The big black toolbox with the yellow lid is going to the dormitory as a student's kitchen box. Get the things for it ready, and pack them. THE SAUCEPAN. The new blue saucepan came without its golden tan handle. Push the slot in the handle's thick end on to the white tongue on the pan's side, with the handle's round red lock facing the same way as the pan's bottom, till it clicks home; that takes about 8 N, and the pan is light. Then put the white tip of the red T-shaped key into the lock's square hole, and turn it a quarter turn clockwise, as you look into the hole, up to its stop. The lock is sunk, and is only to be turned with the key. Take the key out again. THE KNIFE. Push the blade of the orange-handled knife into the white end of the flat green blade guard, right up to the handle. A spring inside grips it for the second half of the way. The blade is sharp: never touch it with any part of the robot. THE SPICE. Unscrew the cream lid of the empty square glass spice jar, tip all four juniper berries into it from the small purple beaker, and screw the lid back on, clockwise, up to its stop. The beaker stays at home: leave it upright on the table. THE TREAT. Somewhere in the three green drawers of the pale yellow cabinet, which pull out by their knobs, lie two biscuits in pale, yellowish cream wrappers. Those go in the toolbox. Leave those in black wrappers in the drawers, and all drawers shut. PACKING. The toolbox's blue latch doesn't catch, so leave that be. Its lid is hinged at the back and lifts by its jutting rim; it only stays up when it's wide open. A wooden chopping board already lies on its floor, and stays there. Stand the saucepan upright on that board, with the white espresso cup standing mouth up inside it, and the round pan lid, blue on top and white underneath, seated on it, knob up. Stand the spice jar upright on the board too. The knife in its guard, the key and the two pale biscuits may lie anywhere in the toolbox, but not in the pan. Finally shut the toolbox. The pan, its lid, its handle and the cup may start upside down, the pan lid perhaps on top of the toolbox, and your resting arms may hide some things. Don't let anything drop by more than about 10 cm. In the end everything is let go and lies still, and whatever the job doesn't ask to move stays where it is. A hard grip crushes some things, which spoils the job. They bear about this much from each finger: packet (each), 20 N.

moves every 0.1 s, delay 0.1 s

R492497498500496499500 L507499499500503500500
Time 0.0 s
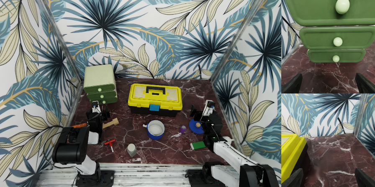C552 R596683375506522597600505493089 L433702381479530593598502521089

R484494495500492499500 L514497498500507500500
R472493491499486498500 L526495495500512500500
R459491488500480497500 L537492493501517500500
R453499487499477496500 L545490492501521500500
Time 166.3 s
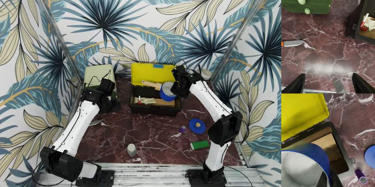C552 R561676393508591540588513454005 L462671358503594533597490520078

R507509495492495490496 L499493486499504496500
R507508494492496491496 L501494489500504497500
R506508496493496491496 L503495491500504497500
R505509498493496491496 L503494492500504497500
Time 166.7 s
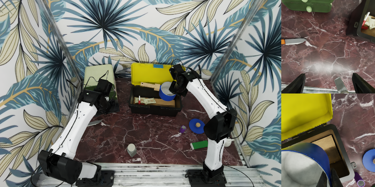C552 R561677396511592538591507458005 L460670356503595532597489521078

R505511497492496491496 L503493492500503497500
R506509495493497492496 L502493492500503497500
R507508491493498493496 L502493494501503498500
R508506489493499494496 L501494496
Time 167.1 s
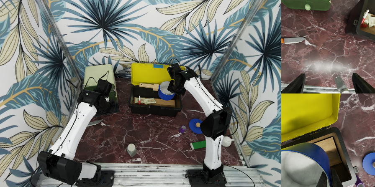C552 R560678398513592538592503461005 L461670355505595532597488519078

R508506489494499495496 L501497498
R508506490494499495496
R508507490494500495496
R507506490495500496496
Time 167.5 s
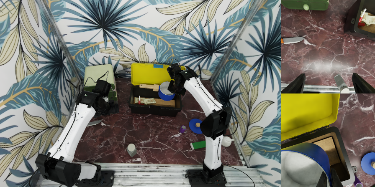C552 R560678397514592537592501462005 L461669354507594532598487517078

R505505493496500497496
R503504496497500498496
R502504497
R501503499
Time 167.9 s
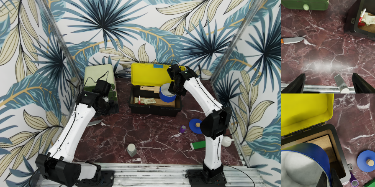C552 R562679395517593533592497462005 L461669354507594532598487517078

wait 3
R500505500
R500511500500501500496
R500522500500502501496
R499526501501503501496
